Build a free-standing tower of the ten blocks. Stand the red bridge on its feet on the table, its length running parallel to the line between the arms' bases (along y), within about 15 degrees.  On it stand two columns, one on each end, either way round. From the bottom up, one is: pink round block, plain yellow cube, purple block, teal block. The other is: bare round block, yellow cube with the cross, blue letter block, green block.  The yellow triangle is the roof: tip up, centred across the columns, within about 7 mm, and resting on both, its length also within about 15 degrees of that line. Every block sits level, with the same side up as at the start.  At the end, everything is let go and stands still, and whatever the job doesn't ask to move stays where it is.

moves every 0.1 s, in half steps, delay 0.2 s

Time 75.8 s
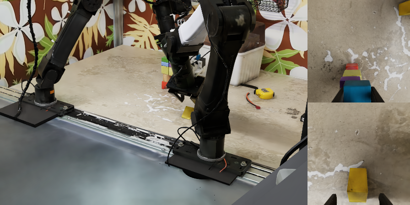C524 R526643562521588543586504450053 L516624612526594478443496418028

R512498498503504490500 L509484514504498494490
R511494502503504490500 L508486512504498494490
R511494502503504490500 L504492507
R511492502503504490500 L503496501
R510494503504504492500
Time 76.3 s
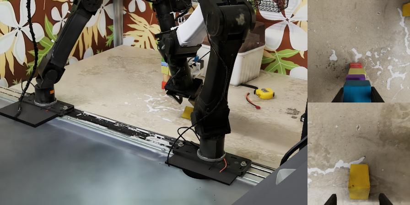C524 R525644561522588542586503449053 L517622614528594480444499417028

R507496502502502495500
R504498501
hold
hold
hold
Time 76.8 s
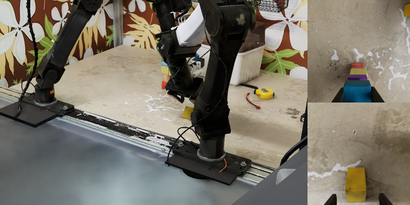C524 R527643561526586543585501448053 L517622614528594480444499417028

hold
R502512506 L498510501
R505526513 L498520501
R505540513 L492526503
R502548512 L489522504500502500490
R500536513 L491510505
